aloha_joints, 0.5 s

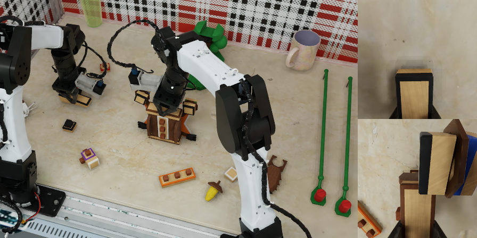R joints 44 115 104 -69 -11 -44, 287 12 129, 0 25 -97, 100 -2 0, 31. L joints 3 111 74 -54 0 95, 345 325 22, 0 0 -100, -100 3 0, 31. Camera -397 -216 952, 62 17 -77, 27 -96 0
[0.061, 1.932, 1.297, -0.939, 0.008, 1.661, 0.33, 0.763, 2.010, 1.821, -1.198, -0.186, -0.766, 0.33]

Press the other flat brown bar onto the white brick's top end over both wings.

[0.061, 1.932, 1.297, -0.939, 0.008, 1.661, 0.00, 0.749, 2.020, 1.731, -1.188, -0.188, -0.777, 0.00]
